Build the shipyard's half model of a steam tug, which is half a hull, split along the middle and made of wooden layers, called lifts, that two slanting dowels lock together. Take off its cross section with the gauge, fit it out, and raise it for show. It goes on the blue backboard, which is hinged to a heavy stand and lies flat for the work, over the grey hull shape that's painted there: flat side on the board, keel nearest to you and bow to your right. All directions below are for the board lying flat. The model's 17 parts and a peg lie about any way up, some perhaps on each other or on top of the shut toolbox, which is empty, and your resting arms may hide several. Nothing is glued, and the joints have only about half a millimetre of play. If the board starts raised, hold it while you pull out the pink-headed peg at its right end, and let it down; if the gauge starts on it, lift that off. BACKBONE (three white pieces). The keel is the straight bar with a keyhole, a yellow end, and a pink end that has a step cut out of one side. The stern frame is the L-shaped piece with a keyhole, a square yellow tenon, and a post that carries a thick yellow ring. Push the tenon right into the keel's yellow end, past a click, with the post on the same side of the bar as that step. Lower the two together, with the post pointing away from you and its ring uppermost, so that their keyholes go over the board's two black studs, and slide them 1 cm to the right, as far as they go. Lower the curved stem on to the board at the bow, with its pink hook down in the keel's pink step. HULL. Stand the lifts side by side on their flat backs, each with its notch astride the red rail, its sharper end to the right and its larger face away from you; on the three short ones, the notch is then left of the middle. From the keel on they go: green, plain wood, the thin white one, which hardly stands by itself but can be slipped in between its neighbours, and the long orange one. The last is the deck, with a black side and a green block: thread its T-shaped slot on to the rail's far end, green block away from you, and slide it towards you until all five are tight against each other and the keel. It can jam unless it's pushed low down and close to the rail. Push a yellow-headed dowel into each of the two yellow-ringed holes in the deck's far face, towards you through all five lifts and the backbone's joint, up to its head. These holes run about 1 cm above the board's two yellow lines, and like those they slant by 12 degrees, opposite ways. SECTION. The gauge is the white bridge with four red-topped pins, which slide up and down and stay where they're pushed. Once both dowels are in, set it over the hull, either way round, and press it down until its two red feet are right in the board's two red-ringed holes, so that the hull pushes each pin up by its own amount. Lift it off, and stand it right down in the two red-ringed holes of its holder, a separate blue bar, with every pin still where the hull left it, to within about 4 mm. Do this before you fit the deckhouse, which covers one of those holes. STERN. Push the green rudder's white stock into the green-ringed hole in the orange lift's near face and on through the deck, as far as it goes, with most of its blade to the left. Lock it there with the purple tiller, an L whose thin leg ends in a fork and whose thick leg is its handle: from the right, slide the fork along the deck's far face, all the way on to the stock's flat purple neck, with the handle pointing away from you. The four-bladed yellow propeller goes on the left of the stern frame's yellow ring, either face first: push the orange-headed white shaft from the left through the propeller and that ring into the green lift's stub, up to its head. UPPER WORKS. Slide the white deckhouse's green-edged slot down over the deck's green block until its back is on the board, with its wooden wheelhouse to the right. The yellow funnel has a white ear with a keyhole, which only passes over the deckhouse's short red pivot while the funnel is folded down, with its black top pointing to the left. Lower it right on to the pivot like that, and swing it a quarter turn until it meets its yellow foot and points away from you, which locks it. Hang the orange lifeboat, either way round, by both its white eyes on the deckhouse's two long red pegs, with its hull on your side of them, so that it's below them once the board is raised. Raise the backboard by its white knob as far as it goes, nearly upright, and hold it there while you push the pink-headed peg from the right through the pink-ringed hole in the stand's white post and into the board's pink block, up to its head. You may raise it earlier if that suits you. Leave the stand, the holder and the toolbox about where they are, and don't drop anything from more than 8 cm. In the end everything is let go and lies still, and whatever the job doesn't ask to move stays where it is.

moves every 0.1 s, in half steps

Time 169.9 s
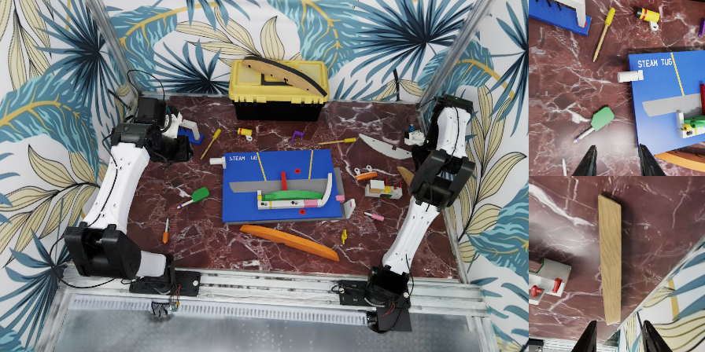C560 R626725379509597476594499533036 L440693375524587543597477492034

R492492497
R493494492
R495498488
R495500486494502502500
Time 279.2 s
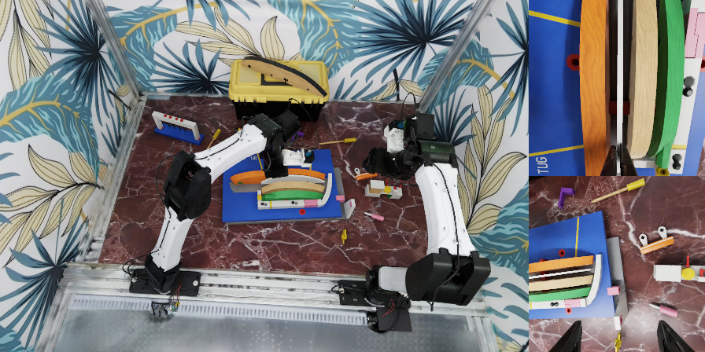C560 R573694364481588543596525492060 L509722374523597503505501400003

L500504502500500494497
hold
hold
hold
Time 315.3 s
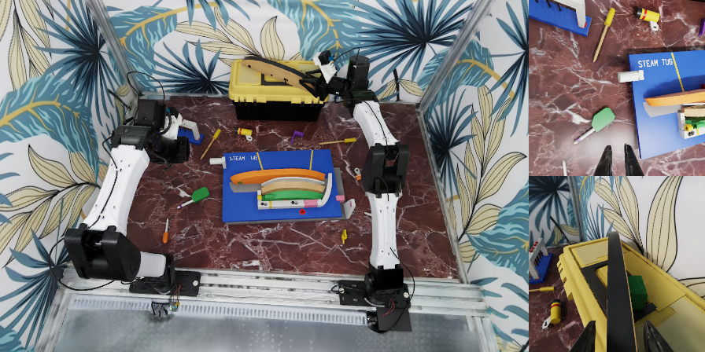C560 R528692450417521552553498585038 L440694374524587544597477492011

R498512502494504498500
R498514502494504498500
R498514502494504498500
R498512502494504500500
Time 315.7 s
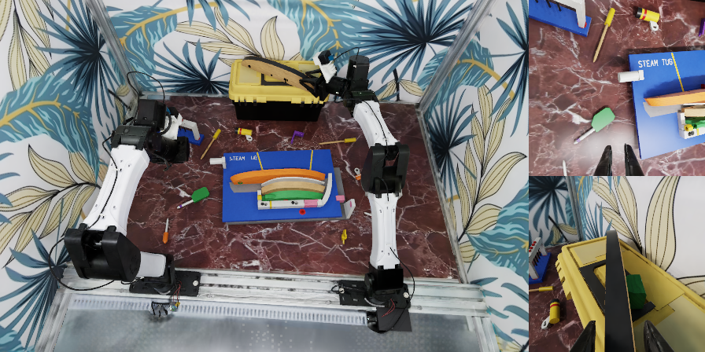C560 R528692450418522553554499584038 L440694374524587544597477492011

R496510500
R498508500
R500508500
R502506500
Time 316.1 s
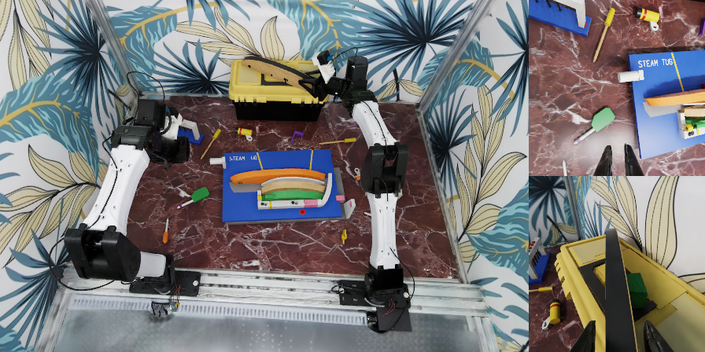C560 R527693450419523553555500584038 L440694374524587544597477492011

hold
hold
R502502500500500500462
R502502498500500500462
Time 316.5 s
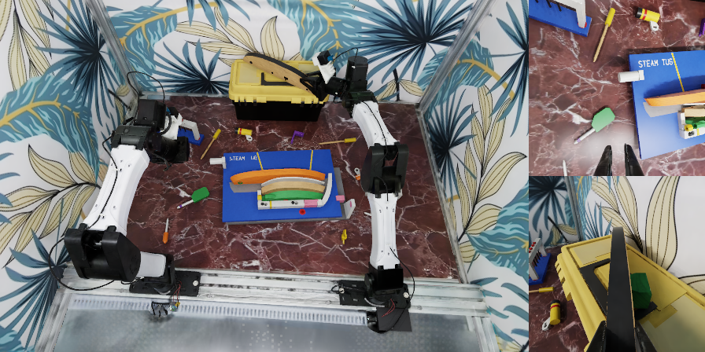C560 R527693450418522553555500584020 L440694374524587544597477492011

R500504498498500498481
R500504498498500498481
R500504498496500498481
R500504498
R500504498
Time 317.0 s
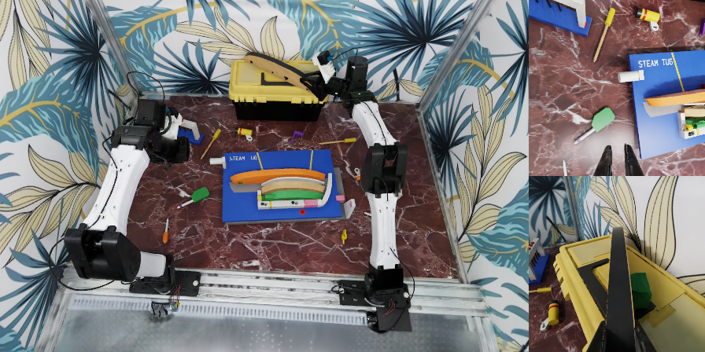C560 R527693451419522554555499584020 L440694374524587544597477492011

R500504498
R500504498
R500504498
hold
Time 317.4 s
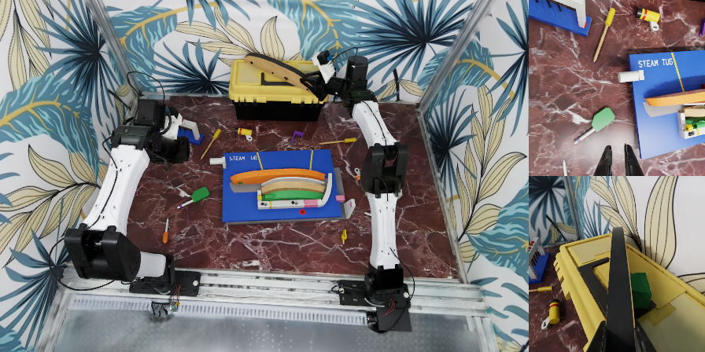C560 R528693450419523554555500583020 L440694374524587544597477492011

hold
R504486494 L500500500498500500522
R505470490 L500500500500500500522
R522452471 L500500500500500500513
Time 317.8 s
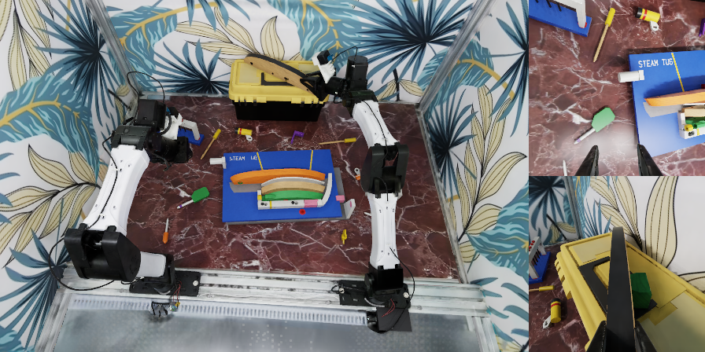C560 R528693450419524553555501583020 L440694374524587544597477492032

R539432451
R546426431519488491490
R543420421543474481490
R522418430568462472490
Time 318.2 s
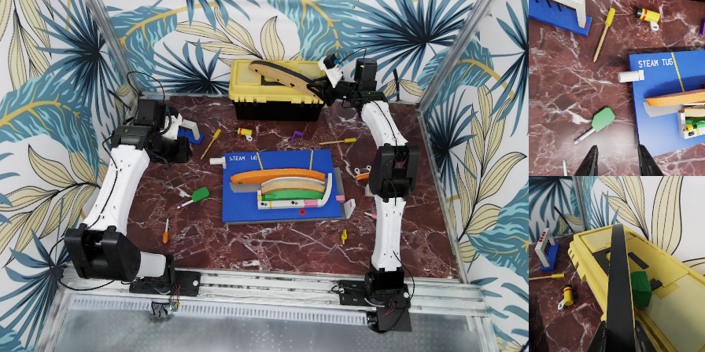C560 R534692441418529550551498586020 L440694374524587544597477492032

R494416436584454467490
R472420432594446468490
R455424419596440468490
R445456389559440476490 L518502499500514500500
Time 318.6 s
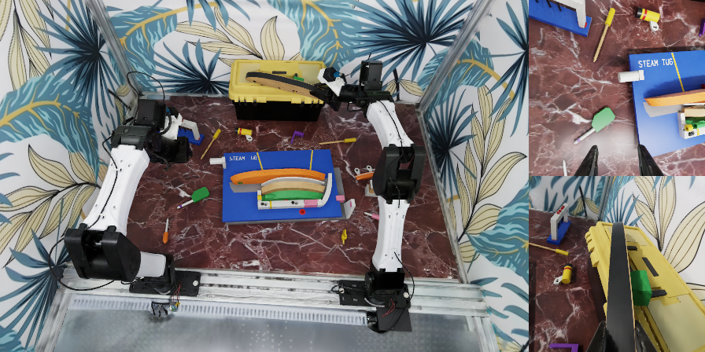C560 R534691435414530541530465589020 L440694374524587544597477492032

R439488366523446484490 L536502498502528500500
R442516339487452491490 L568504496504552502500
R445536331466458494490 L594504494506572502500
R459514332462464498490 L608502493508584501500
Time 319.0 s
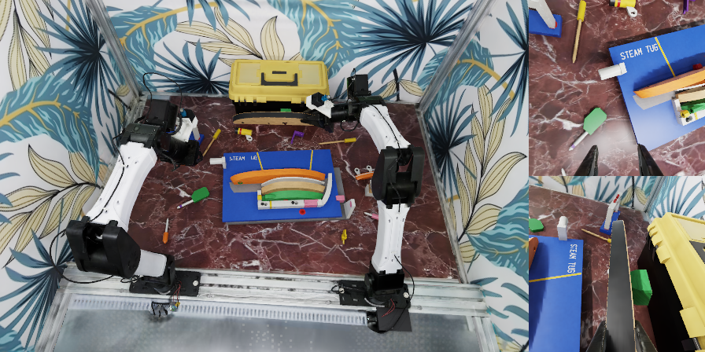C560 R525705412412544516507479598020 L449696373532588536593479469032

R469486334464468504490 L610496495510588499500
R475460331466470508490 L610492493512590499500
R477450329465470510490 L610492489512592497500
R468448346469474512490 L609494485510594497500
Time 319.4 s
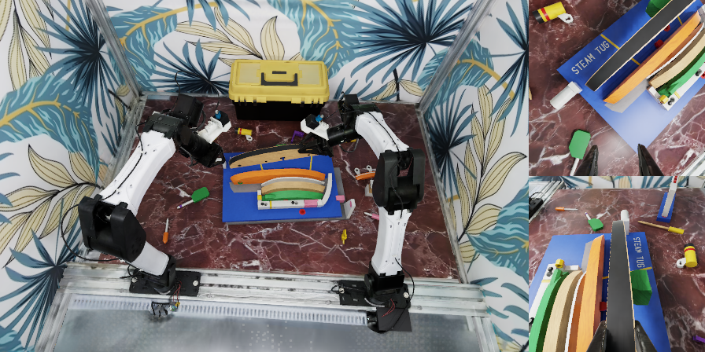C560 R523710387414550491494507600020 L466697374544587523571482432032

R459454362471480514490 L609494483510594497500
R446460405485486517490 L601494483508588497500
R430468406479488515490 L591494480508580497500
R424470411471488516490 L571494479504566498500
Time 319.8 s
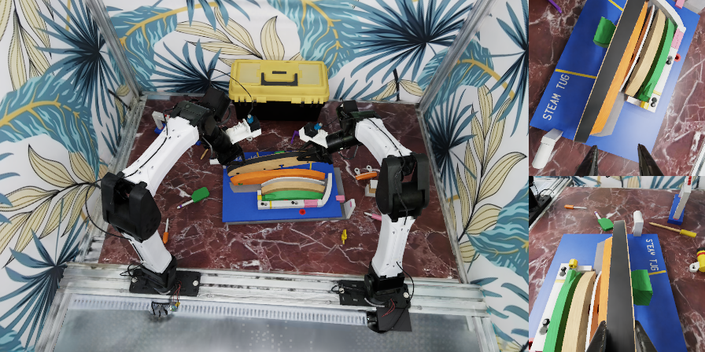C560 R521710383414550492492502600020 L481698374549587507537486408032

R426474413469488516490 L559494478502556498500
R441472418467488514490 L541494479500542496500
R455470419467488514490 L529494480498532496500
R461468420467488514490 L517494481498520496500
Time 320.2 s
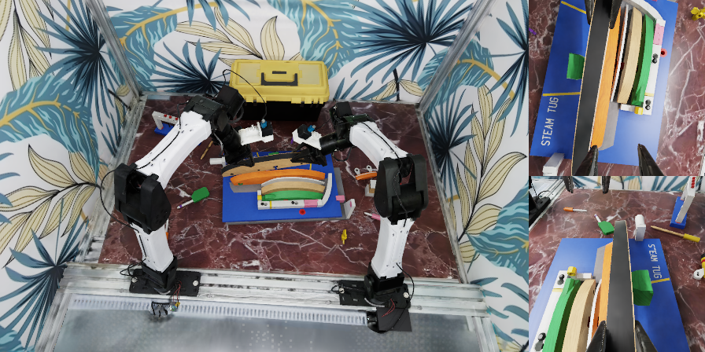C560 R517711382414550493492502600020 L487699373549587499519488403032

R463468420467488514490 L513492485498514496500
R463468420467486514490 L511492487496510494500
R463468420469486514490 L511492489496508494500
R463468420469486514490 L511492491496506494500
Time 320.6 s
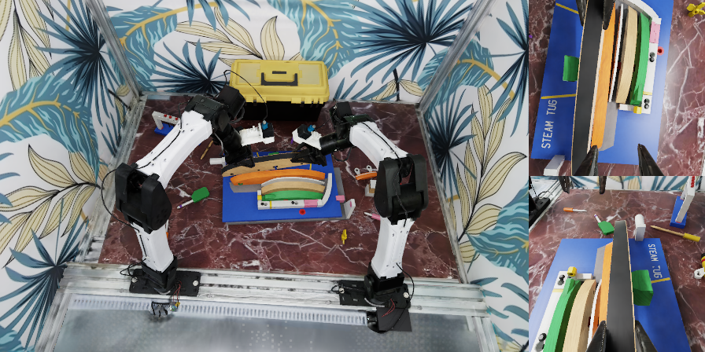C560 R517711382414550493493502600020 L487698372549587498516489402032

R463468420469486514490 L511492491496504494500
R463468420469486514490 L509494491496504496500
R463468420469486514490 L506496494
R463468420469486514490 L504498496
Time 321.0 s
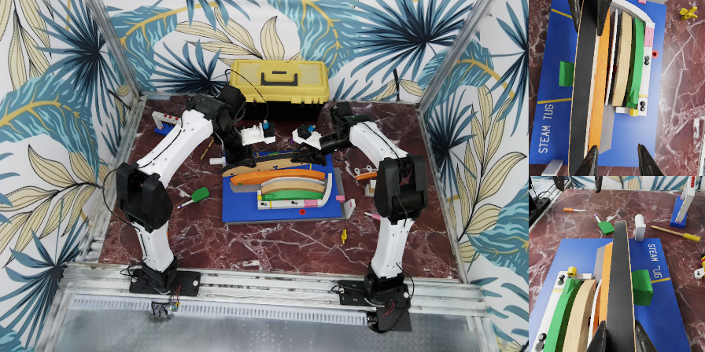C560 R517711382414550493493502600020 L489698371550586496514487402032

R463468420469486514490
R463468420469486514490
R463468420469486514490
R463468420469486514490
R463468420469486514490 L509514515506504502500
R463468420469486514490 L520526529510506501500
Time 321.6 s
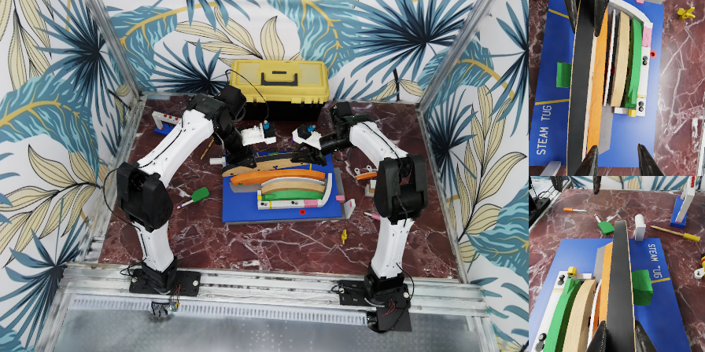C560 R517711382414550493493502600020 L489698371550586495513486402032

R463468420469486514490 L529538540516510501500
R463468420469486514490 L531540552520510503500
R463468420469486514490 L530538556524510502500
R463468420469486514490 L528536556524510502500
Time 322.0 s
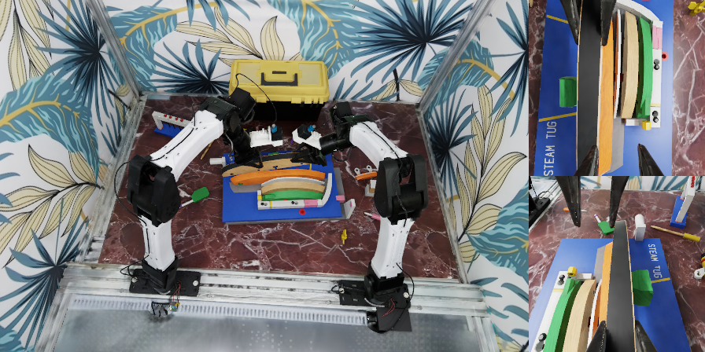C560 R517711382414550493493502600020 L494705376549587495507490401032

R463468420469486514490 L519522547522506503500
R463468420469486514490 L517520541520504501500
R463468420469486514490 L510510531516502501500
R463468420469486514490 L506506524512500501500
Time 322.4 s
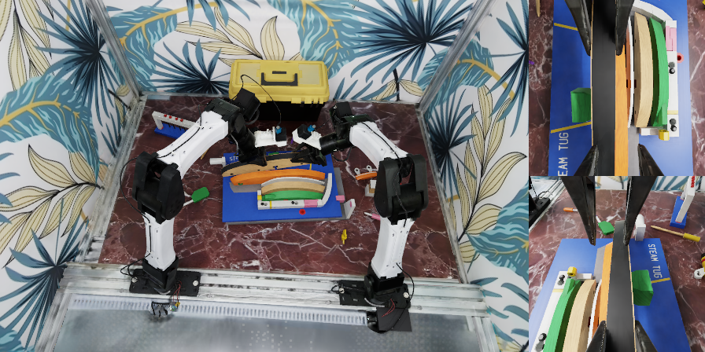C560 R517711382414550493493502600020 L497708379550587499504496400032

R463468420469486514490 L501506518508500501500
R463468420469486514490 L499504516508498501500
R463468420469486514490 L499504514508498501500
R463468420469486514490 L499504514506498504500
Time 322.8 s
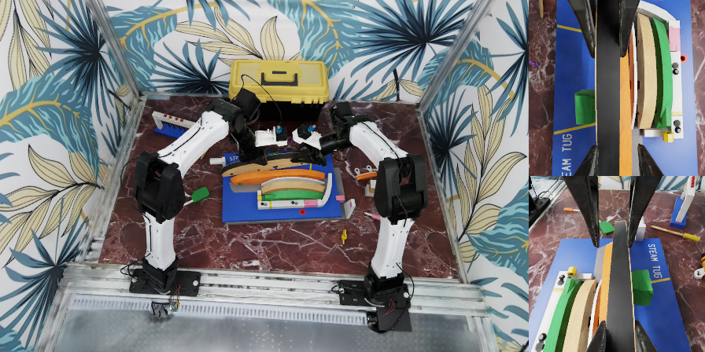C560 R517711382414550493493502600020 L497708380550587500504498400032

R463468420469486514490 L497504510
R463468420469486514490 L496504506
R463468420469486514490 L498502504
R463468420469486514490
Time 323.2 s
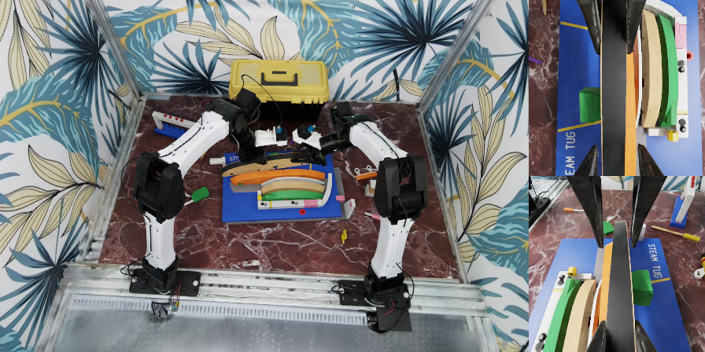C560 R517711382414550493493502600020 L497709381548588502504499400032

R463468420469486514490
R463468420469486514490
R463468420469486514490
R463468420469486514490
R463468420469486514490
R463468420469486514490
R463468420469486514490
R463468420469486514490
R463468420469486514490
R463468420469486514490
R463468420469486514490
R463468420469486514490
R463468420469486514490
R463468420469486514490
R463468420469486514490
R463468420469486514490
R463468420469486514490
R463468420469486514490 L494484500
R463468420469486514490 L486470501
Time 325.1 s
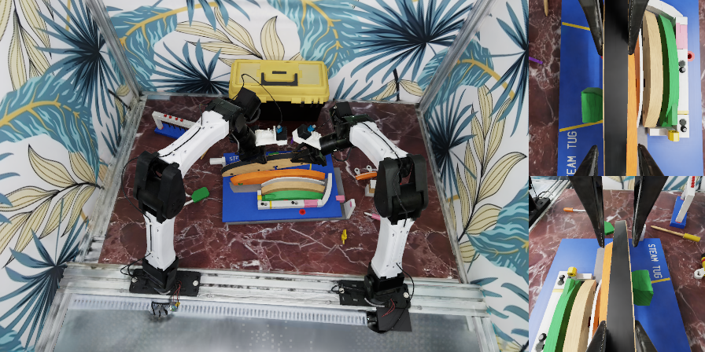C560 R517711382414550493493502600020 L497707382548587502504500400032

R463468420469486514490 L480458501
R463468420469486514490 L476456496500502500500
R463468420469486514490 L476474494
R463468422469486514490 L480488493
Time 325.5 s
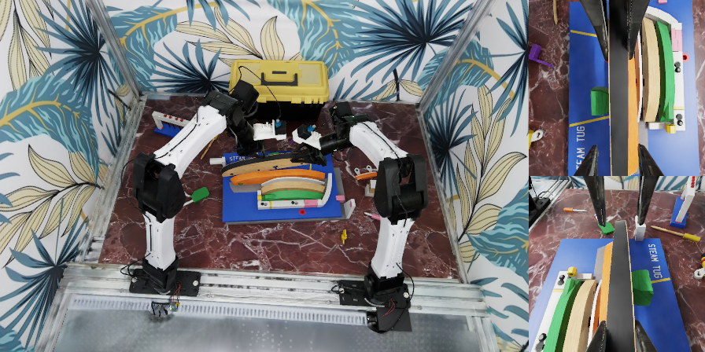C560 R517711382414550493493502600020 L496702382548587503503502400032

R463468420469486514490 L486496493
R463468420469486514490 L490494495
R463468420469486514490 L492492497
R463468420469486514490 L492492499
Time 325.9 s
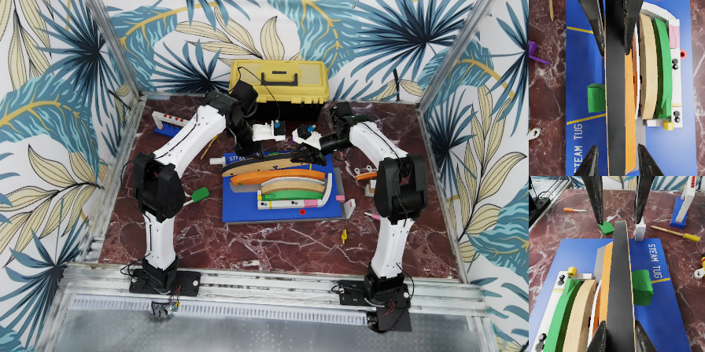C560 R517711382414550493493502600020 L495702381548588502503501400032

R463468420469486514490 L492492499
R463468420469486514490 L494492498
R463468420469486514490 L498492498
R463468420469486514490 L500492498
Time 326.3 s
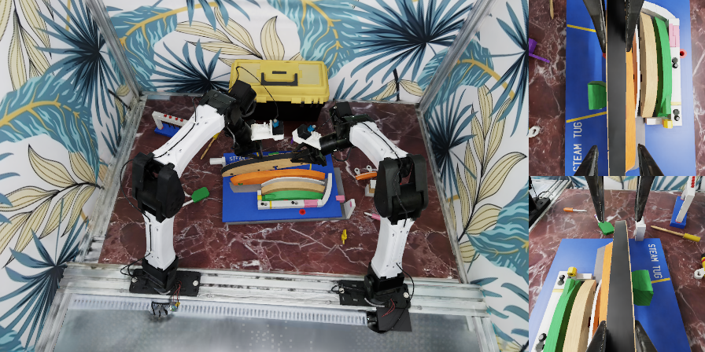C560 R517711382414550493493502600020 L494702382548588501503500400032

R463468420469486514490 L500492498
R463468420469486514490 L500494498
R463468420469486514490 L500494498
R463468420469486514490 L500494498
R463468420469486514490
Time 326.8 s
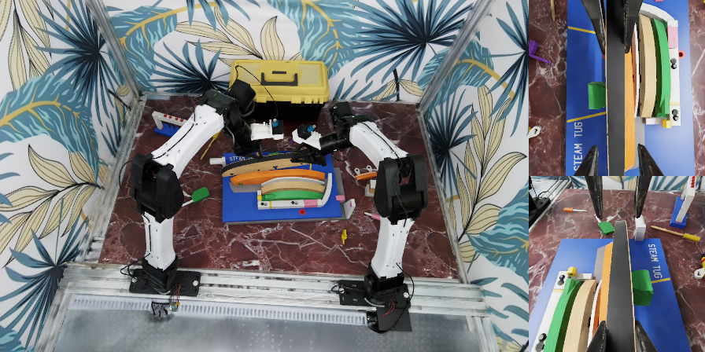C560 R517711382414550493493502600020 L494701381549587502503501400032

R463468420469486514490
R463468420469486514490
R463468420469486514490 L500504500
R463468420469486514490 L500504500
R463468420469486514490 L500504500
R463468420469486514490 L500504500
R463468420469486514490 L500504500
R463468420469486514490
R463468420469486514490 L500504500
R463468420469486514490
R463468420469486514490
R463468420469486514490
R463468420469486514490
R463468418479486517490 L493486488504498504515
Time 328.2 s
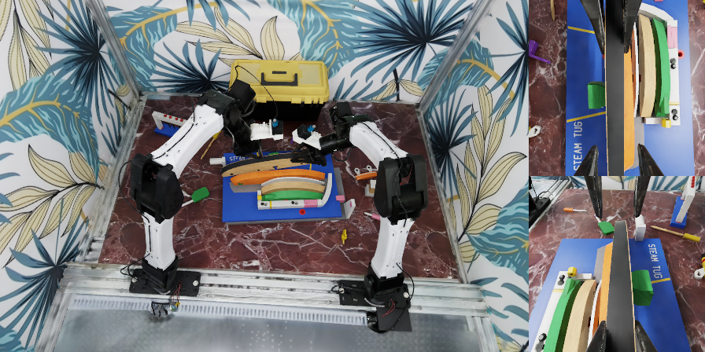C560 R517711382414550493493502600020 L494701381549587502503500400036

R460470414489488519490 L488470477510496505515
R458470411501488522490 L475470456519494511508
R456470409510488523490 L468472444527492514500
R454470413510486523490 L468482444529492514500
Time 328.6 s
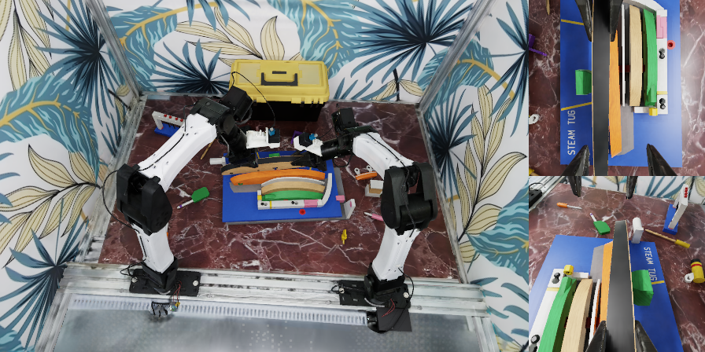C560 R517711379413549502495488599020 L490698372545589508503507400047

R455470417506482526490 L473490462531490514500
R457472425498482524490 L481498487525490510500
R472462464510488523490 L488500501521490509500
R488444499517496521490 L495498510514490505500
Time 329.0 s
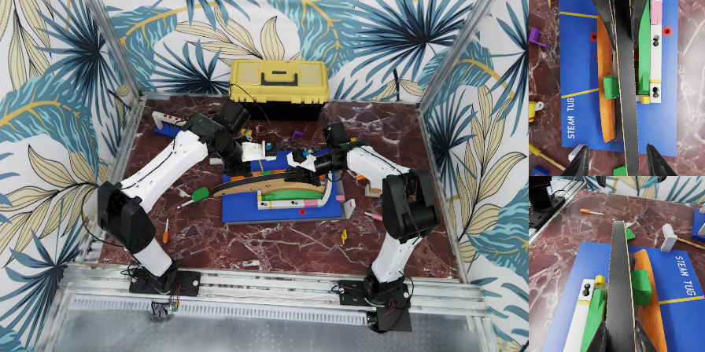C560 R512715367412546492488494599020 L486697366540590517504517402047

R491440509519498521490 L499498512510492503500
R493440508519498519490 L501494512508494501500
R493440508519498519490 L501494510506494502500
R492444507517496519490 L501496508504494502500
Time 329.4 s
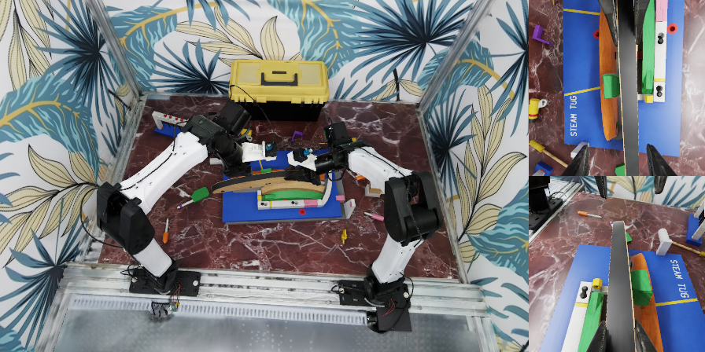C560 R511712368411544495489490599020 L486698367539590519505519402047

R492456505513496517490 L503496508504496502500
R494476502507496512490 L502494506
R496490500502496506490 L502494506
L502494504
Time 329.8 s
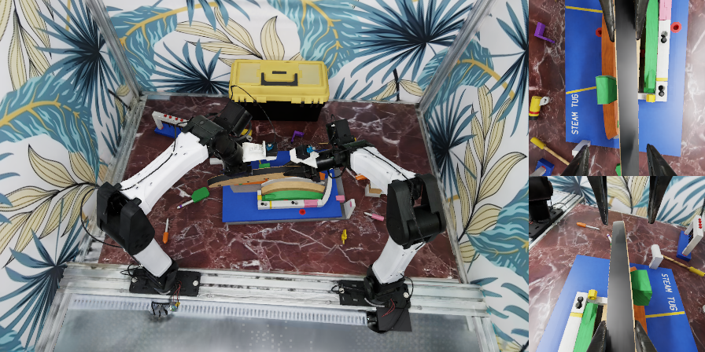C560 R511707368408539495488485598020 L486698367538590521506520402047

L502496504
L502494504
L502494502
L502496502
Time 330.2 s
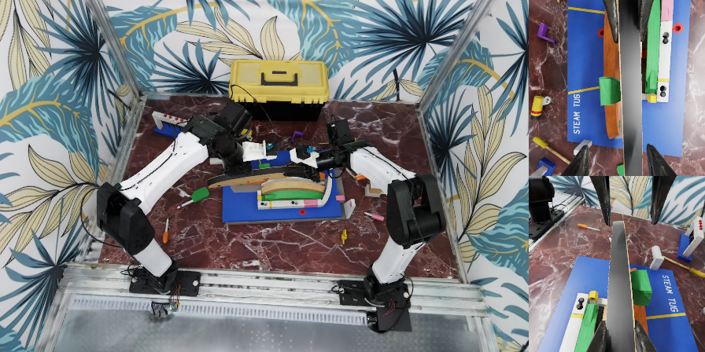C560 R510707368408538494488485598020 L486697368538590522506521402047

hold
hold
R498502504
R500504502
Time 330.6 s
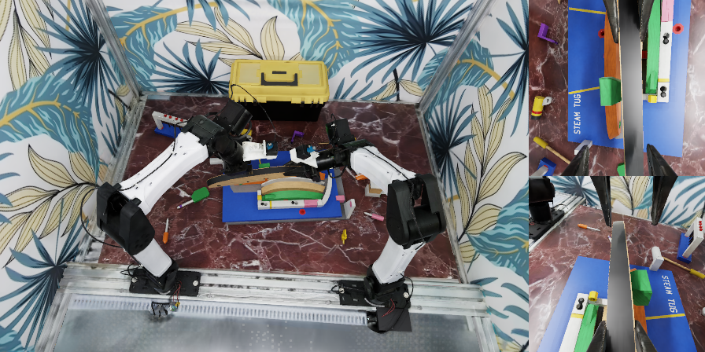C560 R510707368408539494487484598020 L486697368538590522506521402047

R500506502
R500506502
R500506502
R500506502
R500506502
R500506502
hold
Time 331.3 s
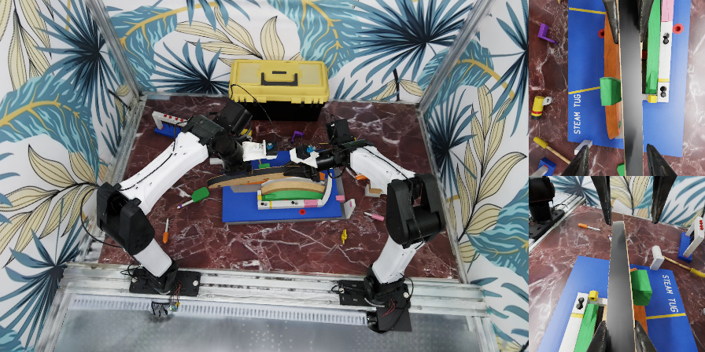C560 R510707368408539494487485598020 L486697368538590522506521402047

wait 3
L506518494496496500500
L511534487492492503500
L511536487492492503500
L509546487490490503500
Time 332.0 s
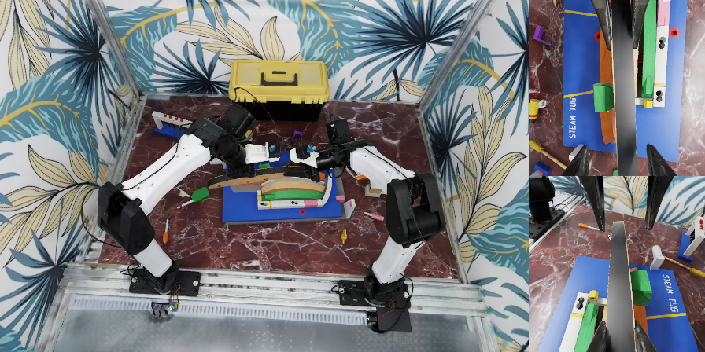C560 R510707368408539494487485598020 L488699366539590521507519402047

L506548496492490505500
L502544498492490505500
L504542500494494504500
L502540504494494504500
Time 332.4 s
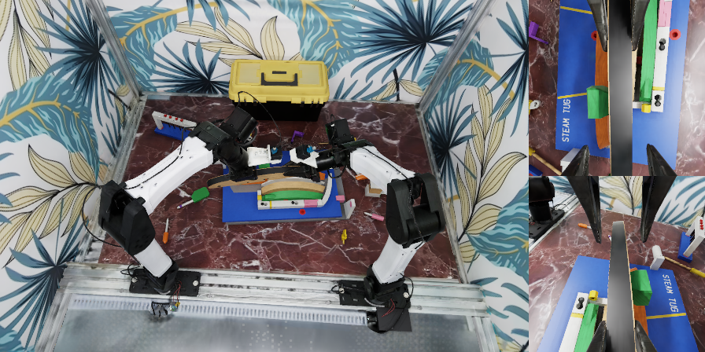C560 R510707368408539494487485598020 L489702366539590520510518402047

L502542502494496504500
L502544502494496506500
L502542500496496506500
L504542502496496504500
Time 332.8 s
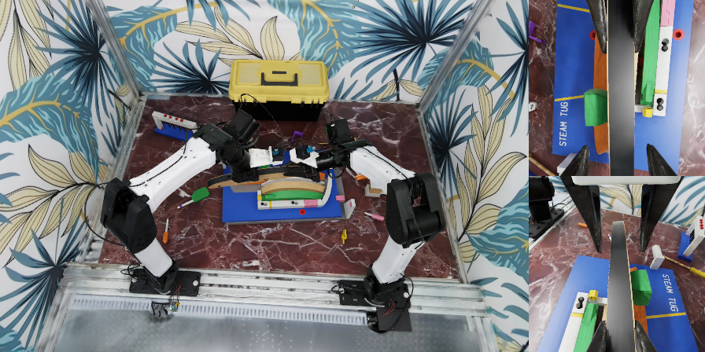C560 R510707368408539494487485598020 L491705367538590520510517402047

L502538500496496504500
L498532502496496504500
L496528500496496506500
L496526498496496506500
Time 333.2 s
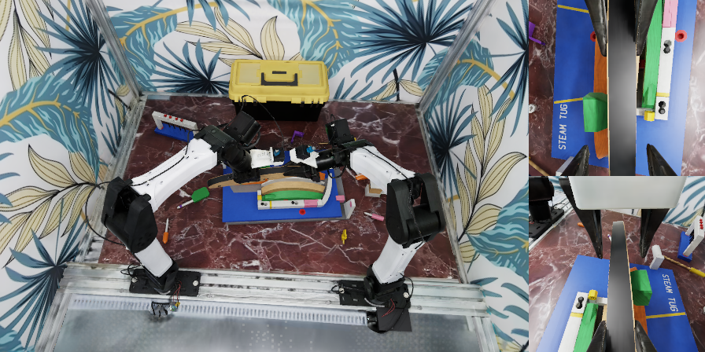C560 R510707368408539494487485598020 L491706367539590520510518402047

L494528496494496506500
L494526496494496506500
L494524496494498506500
L496514498
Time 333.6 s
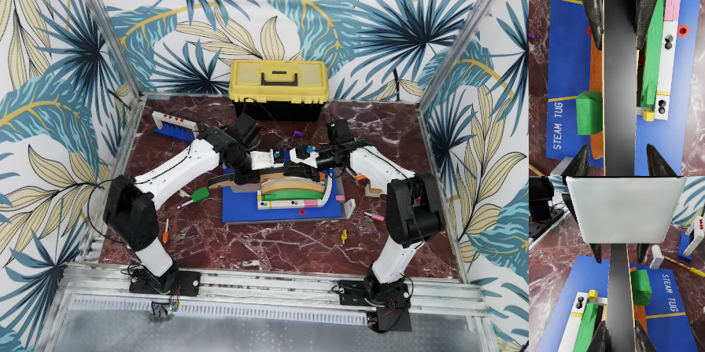C560 R510707368408539494487485598020 L491709367537591519511516402047

L498506498
L498502498
hold
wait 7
L498500498500500500460
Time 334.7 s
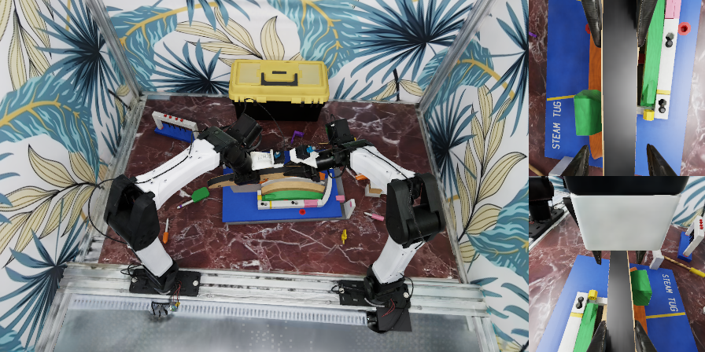C560 R510707368408539494487485598020 L491709367536591519511516402037

L500500498500500500460
L500500498500500500473
L500500498500500498481
L500500498500500498480
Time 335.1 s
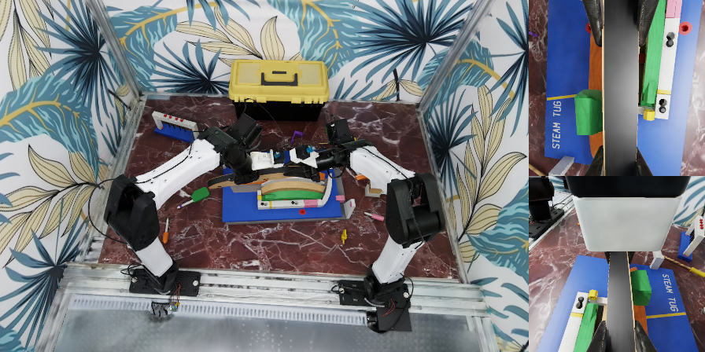C560 R510707368408539494487485598020 L491709367536591519512516402020

L500500498500500498480
L500496498
L500496498
L500496496
L500496496
L500496498
L500496498
L500496498
L500496496
L500496498
L500496498
L500496498
L500496498
L500496498
L500496498
L500496498
L500496498
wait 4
R500498500500502502514
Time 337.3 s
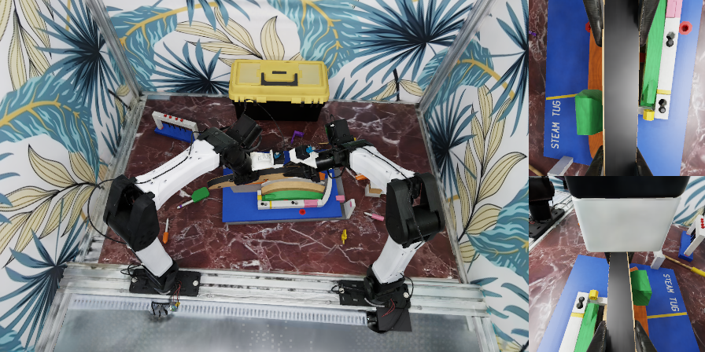C560 R510708368408539494487486598020 L490710367536591519512516402020

R500498500500502500510
R500498500500502500508
R504506496 L502500504
R504508498498502496500 L502502504
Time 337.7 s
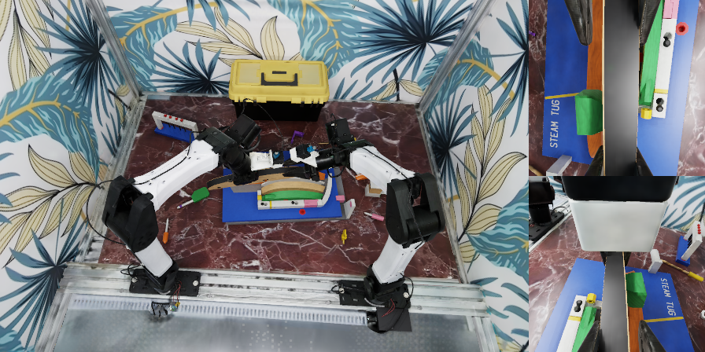C560 R510706368407537494487484598029 L490709366536591518512515402020

R504508498 L502504504
R504508498 L502502506
R504508498 L502504506
R502508498 L502504506
R518502499 L502502506
R534496500 L500502506
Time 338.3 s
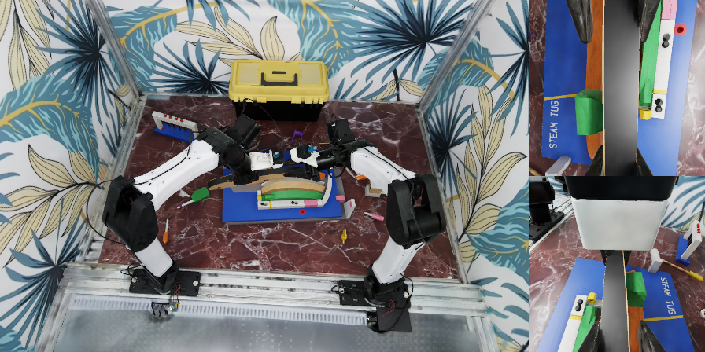C560 R511706368407537495488484598029 L490709366537591518512515402020

R548488501 L500504506
R552480499 L500504506
R554470497 L500504504
R560468492 L498504502
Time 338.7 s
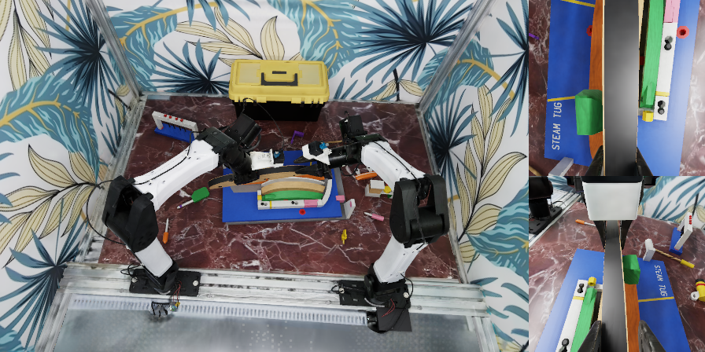C560 R520704370408540498490484598029 L491709367538591519512516402020

R571464489494500500500 L502494500493492510490
R581464485488504501500 L506484498483482519490
R575476475472524500500 L530458526491478513490
R564484468460542499500 L545434551502474502490
